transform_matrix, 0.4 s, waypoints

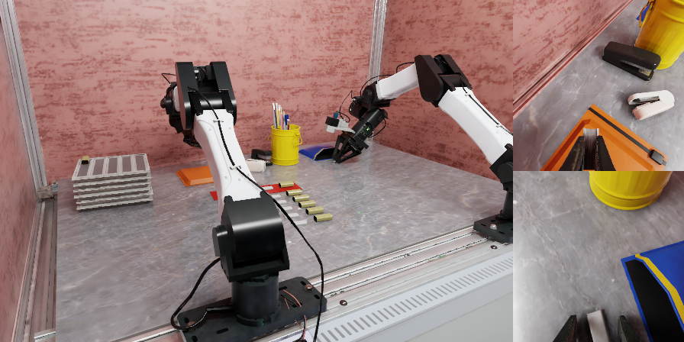R 533 -257 16, 20 61 -77, 95 -31 -1, 37. L 622 123 80, 45 -68 -58, -84 -54 -1, 13. Camera -370 485 360, 85 -42 -32, -44 -90 0
right matrix: 0.245 0.949 0.196 0.533 0.727 -0.314 0.611 -0.257 0.641 -0.008 -0.767 0.016; gripper: 0.037
left matrix: 0.305 -0.840 0.448 0.622 -0.491 -0.542 -0.682 0.123 0.816 -0.012 -0.578 0.080; gripper: 0.013

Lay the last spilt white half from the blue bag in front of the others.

right matrix: 0.247 0.948 0.201 0.532 0.731 -0.318 0.604 -0.259 0.636 -0.002 -0.771 0.015; gripper: 0.038
left matrix: 0.318 -0.840 0.439 0.621 -0.485 -0.542 -0.686 0.122 0.815 0.005 -0.580 0.076; gripper: 0.007
